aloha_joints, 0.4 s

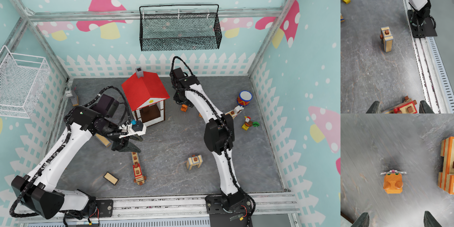R joints 23 133 127 -69 15 49, 488 -141 108, 33 -14 -93, -46 -89 -3, 62. L joints -27 82 84 -77 48 60, 188 71 263, -19 -74 -65, -98 12 15, 43. Camera -105 -27 986, 51 -3 -86, -3 -100 2
[-0.469, 1.423, 1.459, -1.352, 0.839, 1.044, 0.46, 0.403, 2.328, 2.217, -1.197, 0.259, 0.858, 0.66]

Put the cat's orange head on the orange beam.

[-0.469, 1.423, 1.459, -1.352, 0.839, 1.044, 0.46, 0.412, 2.429, 2.293, -1.269, 0.200, 0.844, 0.68]
